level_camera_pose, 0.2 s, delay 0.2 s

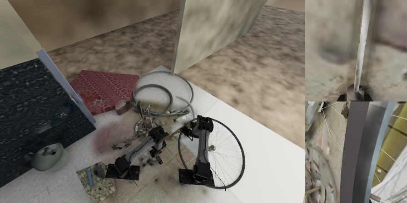R 301 1164 555, -38 73 56, 66 64 -39, 19. L 20 1261 351, -6 99 12, -87 1 -49, 19. Camera 1276, 0 78 63, 100 0 0
R575791389462573556566564461019 L505815338494599512413501451019

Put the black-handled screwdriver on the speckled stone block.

R573793384459576551559565452000 L507811339496599513413503450000
